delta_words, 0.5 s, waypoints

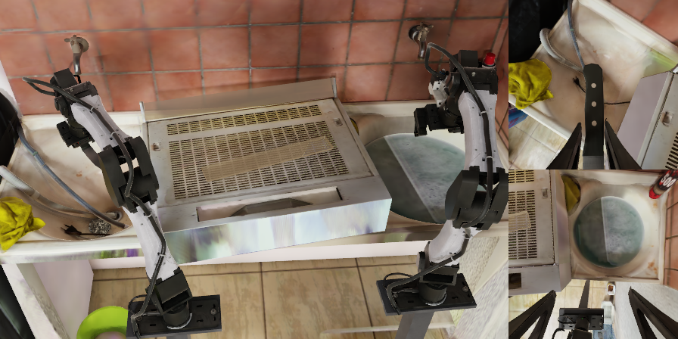R 436 844 1011, -4 89 46, 99 -1 11, 92. L -462 916 1066, -27 87 42, 81 -4 59, 27. Camera 1149, -1 69 72, 100 1 0

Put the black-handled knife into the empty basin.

R right 0 tipaway 0 L left 54 down 150 near 2 tipnear 3 ccw 34 close 11
